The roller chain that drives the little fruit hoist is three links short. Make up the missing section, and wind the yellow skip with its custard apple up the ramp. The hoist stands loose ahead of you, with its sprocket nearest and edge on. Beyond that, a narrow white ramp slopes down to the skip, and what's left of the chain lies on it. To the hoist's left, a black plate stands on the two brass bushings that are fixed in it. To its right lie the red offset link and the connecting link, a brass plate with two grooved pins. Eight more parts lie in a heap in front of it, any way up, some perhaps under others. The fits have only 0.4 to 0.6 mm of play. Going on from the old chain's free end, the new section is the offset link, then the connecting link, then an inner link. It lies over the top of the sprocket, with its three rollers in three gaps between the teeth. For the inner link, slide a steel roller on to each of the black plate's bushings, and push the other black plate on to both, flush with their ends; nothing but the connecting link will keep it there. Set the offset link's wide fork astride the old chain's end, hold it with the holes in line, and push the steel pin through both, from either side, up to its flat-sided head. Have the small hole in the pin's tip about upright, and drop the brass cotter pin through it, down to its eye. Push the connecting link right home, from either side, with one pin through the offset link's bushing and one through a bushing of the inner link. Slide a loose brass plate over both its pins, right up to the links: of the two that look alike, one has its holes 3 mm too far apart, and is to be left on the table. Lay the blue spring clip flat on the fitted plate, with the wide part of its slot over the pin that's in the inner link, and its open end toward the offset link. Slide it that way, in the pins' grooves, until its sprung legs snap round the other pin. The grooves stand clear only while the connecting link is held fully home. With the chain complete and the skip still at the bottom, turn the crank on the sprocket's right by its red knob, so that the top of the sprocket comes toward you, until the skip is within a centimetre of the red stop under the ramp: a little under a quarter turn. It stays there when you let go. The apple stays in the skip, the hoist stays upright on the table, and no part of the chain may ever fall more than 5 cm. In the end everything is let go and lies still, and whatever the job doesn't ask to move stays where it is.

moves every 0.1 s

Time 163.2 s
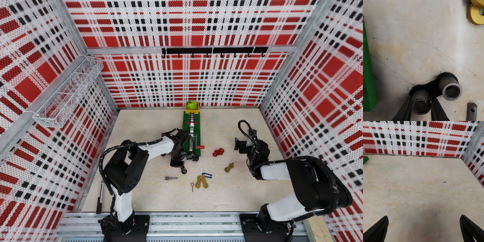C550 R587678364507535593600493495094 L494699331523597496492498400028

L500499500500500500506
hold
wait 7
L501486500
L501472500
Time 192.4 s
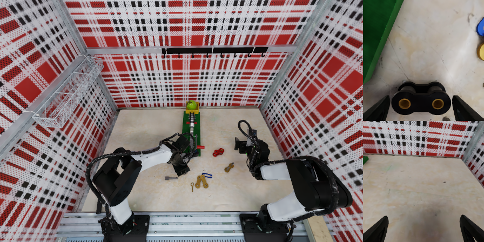C550 R587678364507535593600493495094 L496697328525596510540499408082

L500485499
L500471499
L494462498501502494500
L490456497504505488500
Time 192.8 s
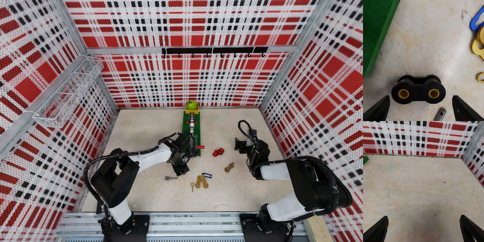C550 R587678364507535593600493495094 L495692327526596508539497408082

L482465493506508482500
L477480487505511479500
L478491484505514478500
L484491487507515475500
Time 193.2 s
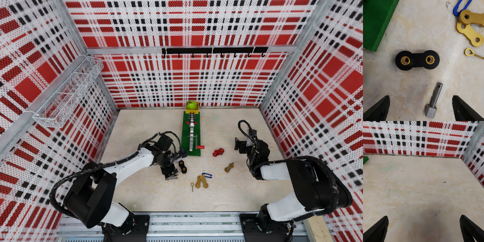C550 R587678364507535593600493495094 L484688322542591507534492406082

L489486491510516473460
L490483492512517472460
L489483491512518472469
L488484489512518472489
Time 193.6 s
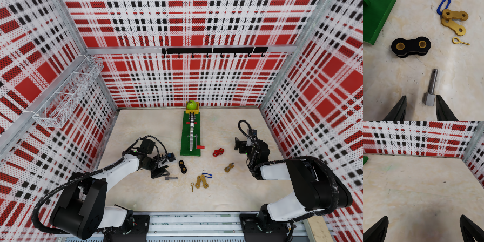C550 R587678364507535593600493495094 L476688318562578506523489403035

L487485487512518472494
L488485486512518473500
L494487486509515478500
L500496487507513483500
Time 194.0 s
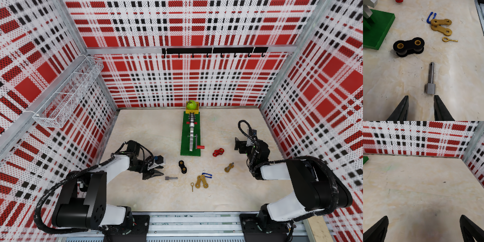C550 R587678364507535593600493495094 L470686317577563505511495401032

L503501487505510487500
L502505490503507490500
L500505493502504492500
L501503495503504493500
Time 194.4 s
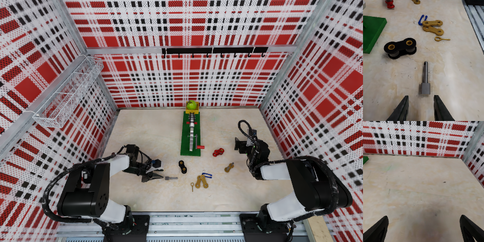C550 R587678364507535593600493495094 L469689314582558501504496400032

L501503496503503494500
L501503497502502494500
L500504498502502494500
L500503498502501494500
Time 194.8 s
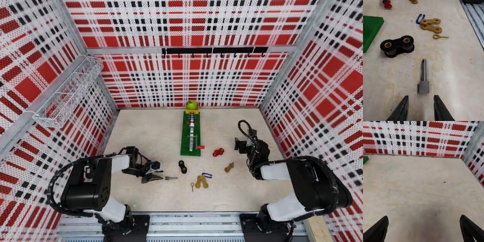C550 R587678364507535593600493495094 L469692314583555500502497400032

L501500498502501495500
L502496499502501496500
L503495499501501496500
L503495499500500496500
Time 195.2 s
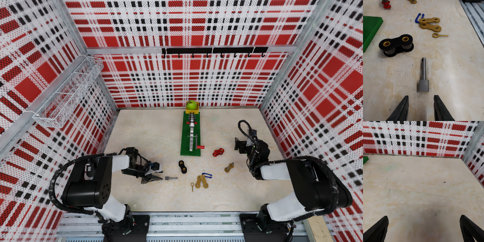C550 R587678364507535593600493495094 L469693314584555500501499400032

L503495499500500496500
L502496499500500497500
L501498499
hold
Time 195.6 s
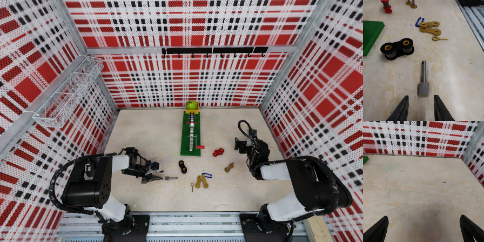C550 R587678364507535593600493495094 L469691314585552500501500400032

hold
hold
hold
L505506498499500500494
L509511497499500500494
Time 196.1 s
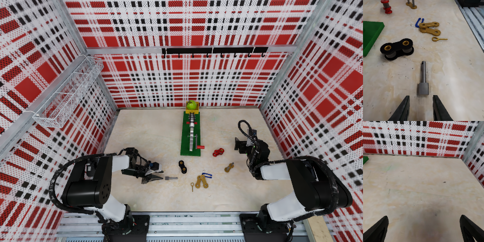C550 R587678364507535593600493495094 L470692313586552500501499400028

L512513497
L513511501
L511508505
L507505507
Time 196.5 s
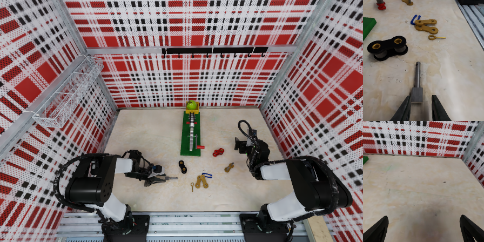C550 R587678364507535593600493495094 L473696311586552499500498400026

L505505506
L504507505
L504508504
L504509503
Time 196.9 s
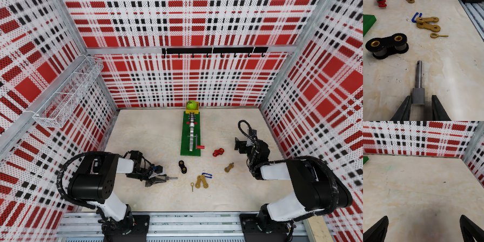C550 R587678364507535593600493495094 L473698312586552500501498400026

L503506504
L503503504
L503501504
L503500503
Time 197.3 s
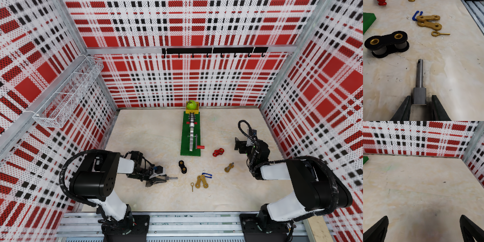C550 R587678364507535593600493495094 L473699312586552500501498400026

L502500502
L502500502
L502500502
L501500501
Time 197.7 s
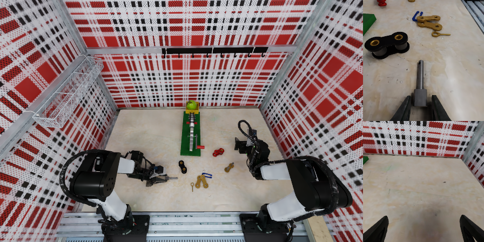C550 R587678364507535593600493495094 L474699312586552500501499400026

hold
hold
hold
L500500501500500500480
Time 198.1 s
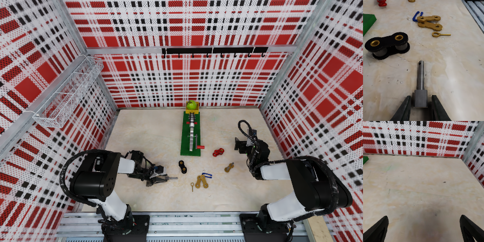C550 R587678364507535593600493495094 L474699312586552500501499400026

L500500500500500500480
L500500500500500500490
L500500500500500500490
L500500500500500500490
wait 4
L500483501
L500465502
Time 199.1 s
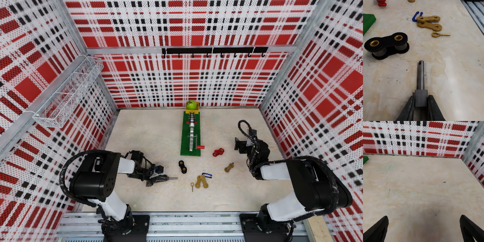C550 R587678364507535593600493495094 L474698312586552500501498400017

L501464518502500500490
L502471534504501500490
L503486539502501500490
L503495539502501500490
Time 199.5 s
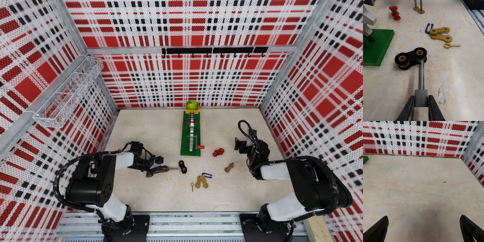C550 R587678364507535593600493495094 L474690321586551503501503400017

L504499539503502500490
L504499543505502499490
L503498531504502499490
L503497531505502499490
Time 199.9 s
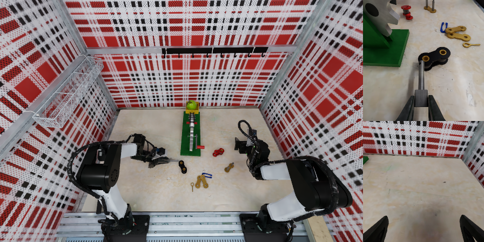C550 R587678364507535593600493495094 L475691334586551503500505400017

L504497534506502499490
L505497544507503499490
L504496533506503499490
L504496532506503499490
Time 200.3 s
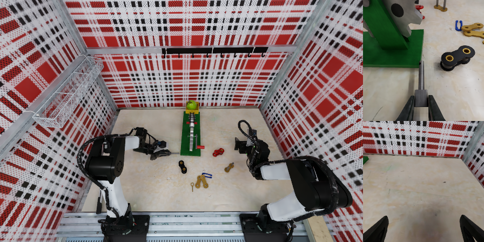C550 R587678364507535593600493495094 L476691346586551505500510400017

L504497533505503499490
L505498542506503499490
L504497531505502499490
L504497529505502498490
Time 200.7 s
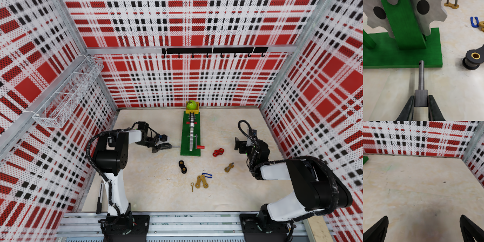C550 R587678364507535593600493495094 L477691357586551506498515401017

L505497532505503498490
L506498540506503498490
L505497532505503498490
L505496524504503498490
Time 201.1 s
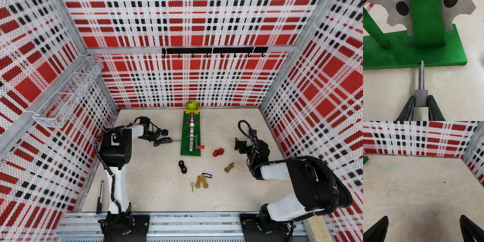C550 R587678364507535593600493495094 L477692368586550507497519402017

L504496520503503498490
L504496520503503498490
L504496517503502498490
L504496514503502498490
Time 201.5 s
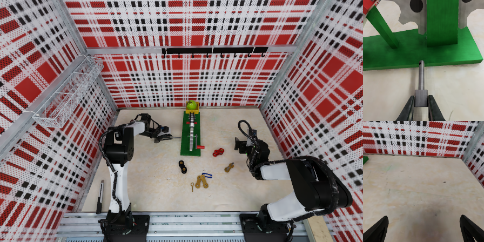C550 R587678364507535593600493495094 L478692375586550508496521402017

L504496511502502498490
L504496511502502498490
L504496511503502498490
L504496510503502498490
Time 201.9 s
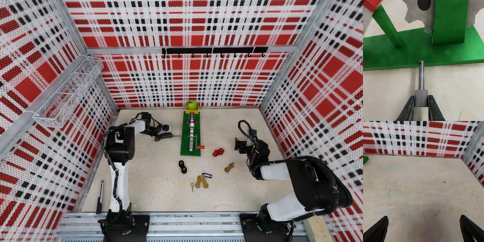C550 R587678364507535593600493495094 L478692378586550508496522402017

L504496510503502498490
L504496508502502498490
L503496505502502498490
L503495503502502498490
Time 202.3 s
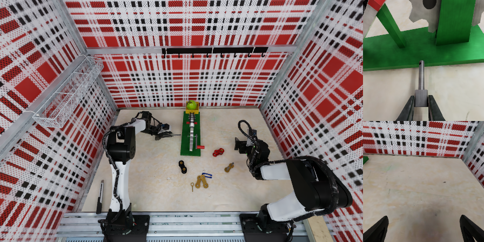C550 R587678364507535593600493495094 L478693379586550508496522403017

L503495502502502498490
L503495502502502498490
L503495503502502498490
L503496502502502498490
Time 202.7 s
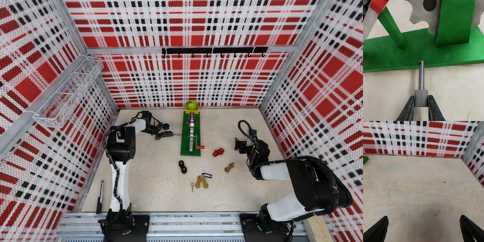C550 R587678364507535593600493495094 L478692380587550508496523403017

L502498501
hold
hold
hold
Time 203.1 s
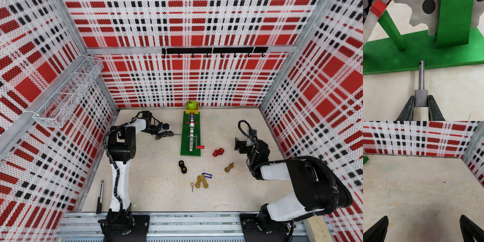C550 R587678364507535593600493495094 L479692380587548507495524403017

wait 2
R488501491497494496492
R476502482493488492492
R466503473490482488494
R460506469489479486500
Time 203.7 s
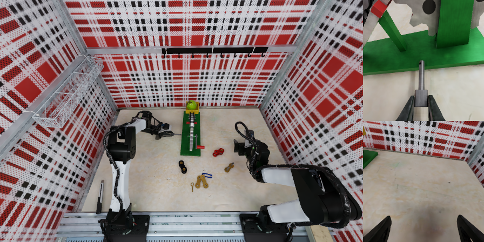C550 R581675360500537593599487505086 L479691380587548507495524403017

R460513467486478484500
R461519465484478484500
R462520464483478483500
R463519463483478483500
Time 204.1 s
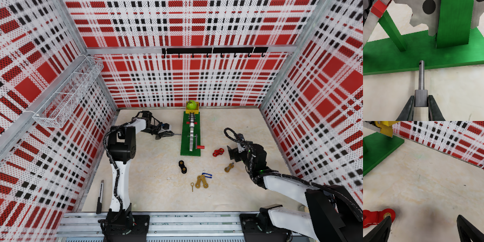C550 R570675353488545588594476525086 L479691380587548507495524403017

R463519463483478483500
R464516465484479483500
R464512468485479483500
R466510469486480483500
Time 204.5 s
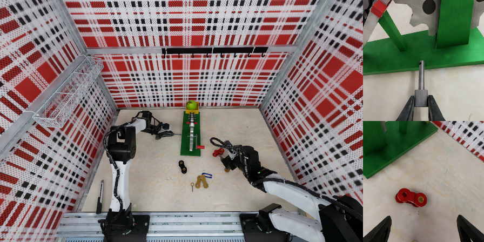C550 R555679341475561575578467553086 L479691380587548507495524403017

R468509471486480483500
R470509473487481482500
R471508475487481482500
R471511476487481482500
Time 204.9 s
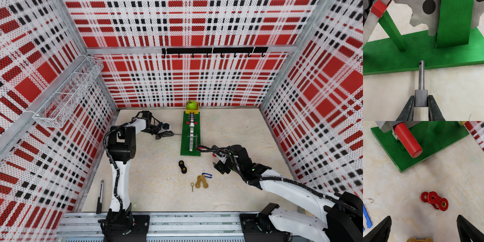C550 R543679335469572562560464571086 L479691380587548507495524403017

R472512477486480481500
R472512478486480481500
R471510480486480482500
R471510481487480482500
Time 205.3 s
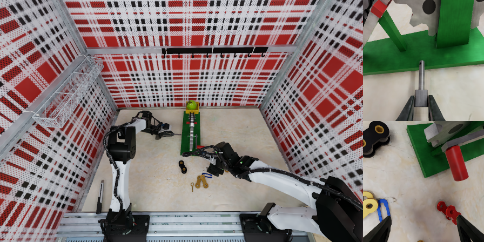C550 R531681330470583548538465585086 L479691380587548507495524403017

R472510481487479482500
R473511482486479482500
R473510482486478482500
R473510482485478482500
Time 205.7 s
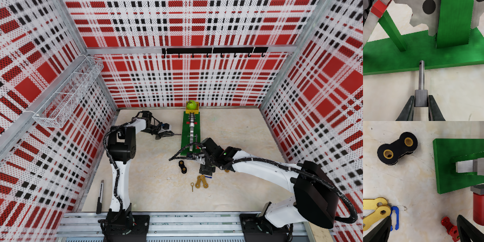C550 R520682329475591534516469594086 L479691380587548507495524403017

R473510480485477482500
R474510480484477481500
R476511479484477481500
R477511478484477481500
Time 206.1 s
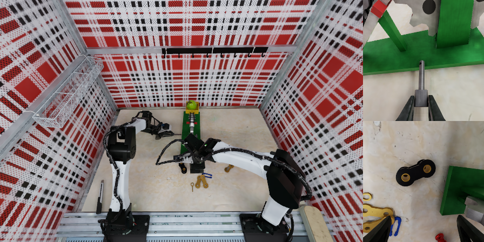C550 R507683328483596521492478597086 L479691380587548507495524403017

R479511477483477480500
R482510477483478480500
R493509478485483483500
R504513483487487486500
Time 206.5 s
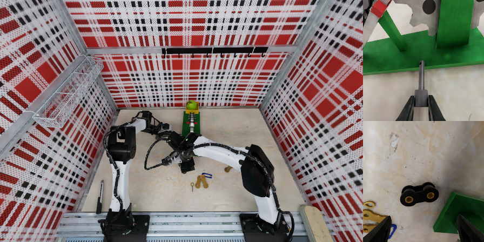C550 R496684328490599511473486595086 L479691380587548507495524403017

R512515488489491488500
R509516494491493490500
R507515497492495492500
R507513497493496493500
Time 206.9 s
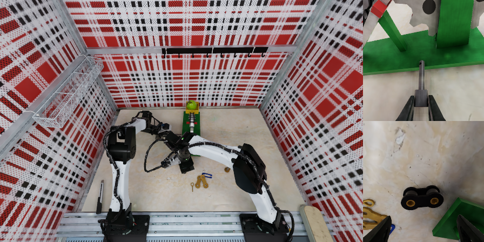C550 R496687327496600507466493594086 L479691380587548507495524403017

R508511498493496494500
R508510498493497494500
R507511498493497494500
R507512497493497494500
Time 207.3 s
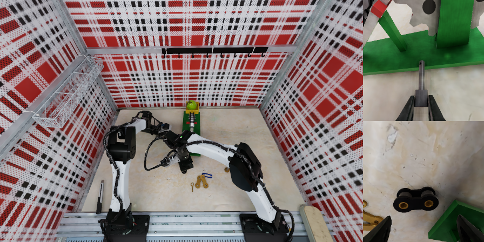C550 R495689330497600506464494593086 L479691380587548507495524403017

R508510494493497494500
R509508492493498494500
R510506491493498495500
R510506491494499495500
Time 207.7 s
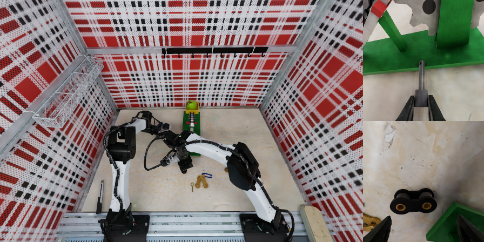C550 R495690331498600505462495593086 L479691380587548507495524403017

R510506490494499495500
R510506490494499495500
R509506491494499496500
R506505494496499497500
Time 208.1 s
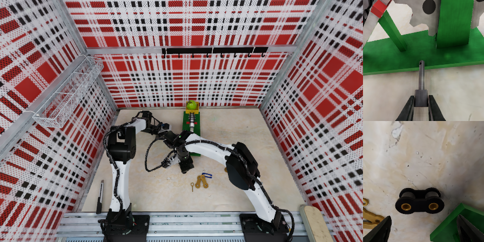C550 R496691329501600501462500592086 L479691380587548507495524403018

R503502497
hold
hold
hold
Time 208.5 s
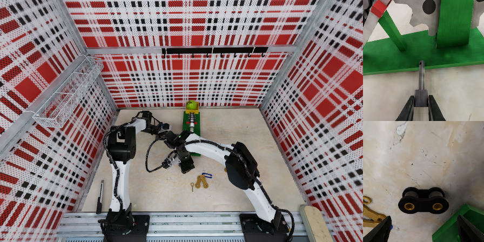C550 R497691328502600499461501592086 L479691380587548507495524403018

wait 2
R497507498500500500494
R495514497500500500494
R494518496
R494520496
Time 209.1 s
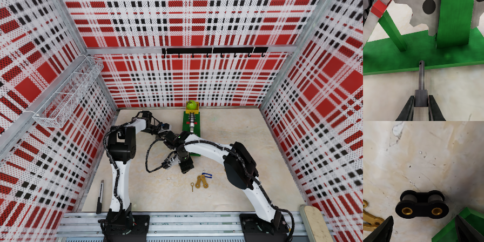C550 R497694329503600499461502592081 L479691380587548507495524403018

R495518494
R495516494
R495515495
R496515496
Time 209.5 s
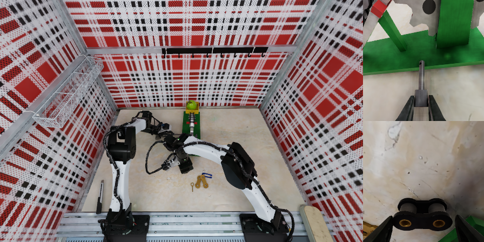C550 R496697328502600500461501592081 L479691380587548507495524403018

R497516495
R498515495
R498511495
R497508495
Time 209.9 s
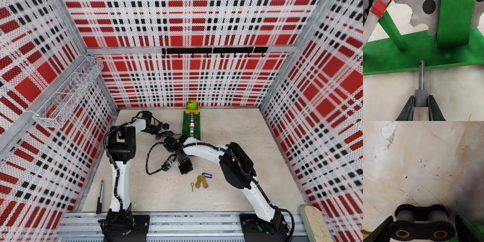C550 R496700328502600500461501592081 L479691380587548507495524403018

R498507495
R498506495
R499506495
R499505495
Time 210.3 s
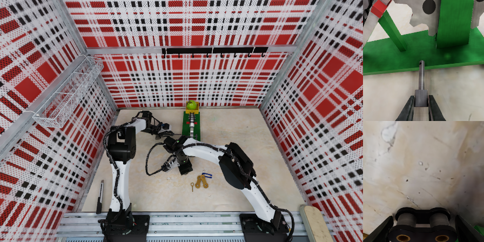C550 R495701328502600500461501592081 L479691380587548507495524403018

R500504497
hold
hold
hold
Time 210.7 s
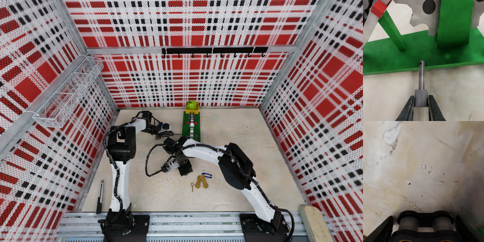C550 R495701327503600499462502592081 L479691380587548507495524403018

R500500501500500500476
R500500501500499500476
R501500500500500500486
R501500500500499500486
R501500500500499500486
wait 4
R501482500
R501464500
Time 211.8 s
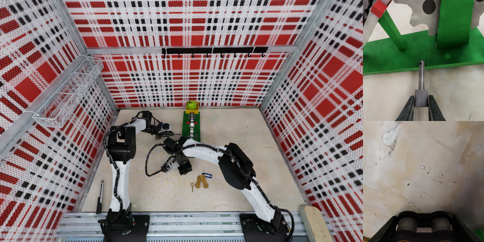C550 R495701327503600499461502592071 L479691380587548507495524403018

R509445495500505500490
R514429492501509501490
R524430487502516502490
R531432484503521503490
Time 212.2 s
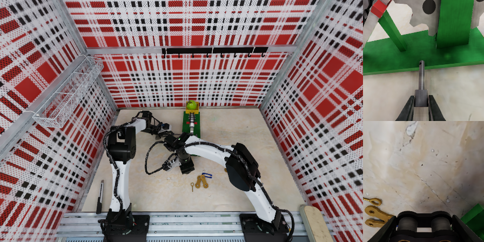C550 R500690324505600498468504595071 L479691380587548507495524403018

R528448486503519503490
R530459484502521502490
R531465485502523502490
R526468488502520502490
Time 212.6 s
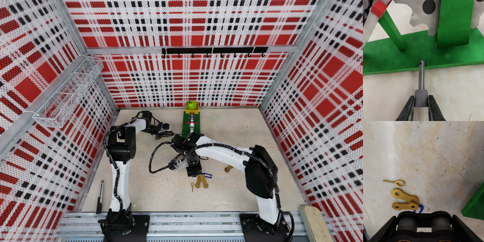C550 R510682317506600496486505599071 L479691380587548507495524403018

R527464491504522504490
R530463492504525505490
R525470493503520504490
R527472496504522504490
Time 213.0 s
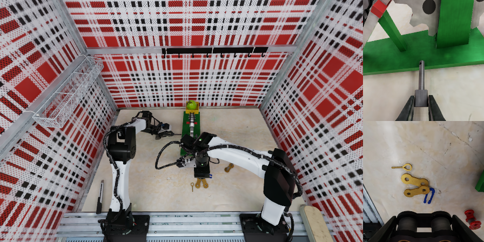C550 R518677314505600496505503600071 L479691380587548507495524403018

R529475497504523504490
R537481497504527503490
R539482502504529503490
R537488508505529504490
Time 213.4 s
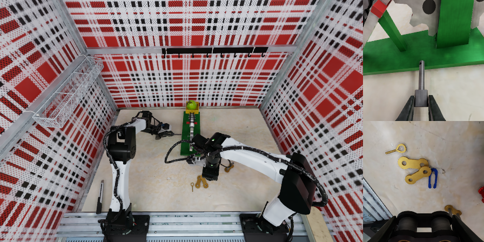C550 R531676312506600495529503596071 L479692380587548507495524403018

R536495512505529504490
R536501516506529504490
R534503519506528504490
R521498517507520504490
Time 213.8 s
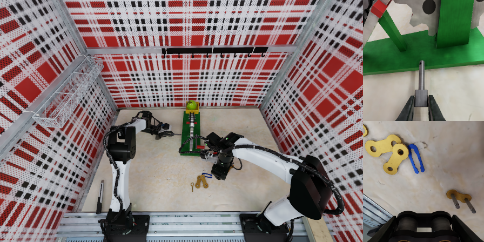C550 R543680314506600493552503585071 L479692380587548507495524403018

R518498518507518504490
R517498518508517504490
R519499518507517503490
R517500517507515503490
